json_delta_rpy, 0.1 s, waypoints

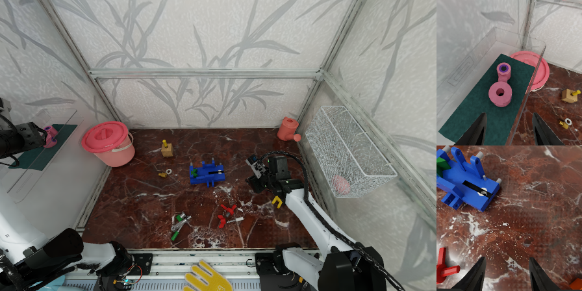R 309 -210 127, 55 39 -74, 58 -82 0, 50. L 283 489 437, 74 34 -58, 42 -91 0, 47. Camera -53 -57 797, 64 0 -77, 0 -100 0

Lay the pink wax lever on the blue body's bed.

{"right": {"position": {"x": 0.0, "y": -0.5, "z": 0.0}, "rotation": {"roll": 0.1, "pitch": 0.4, "yaw": -0.2}}, "left": {"position": {"x": 15.5, "y": 12.0, "z": -4.2}, "rotation": {"roll": 0.4, "pitch": 0.1, "yaw": -0.2}, "grip": 0.46}}
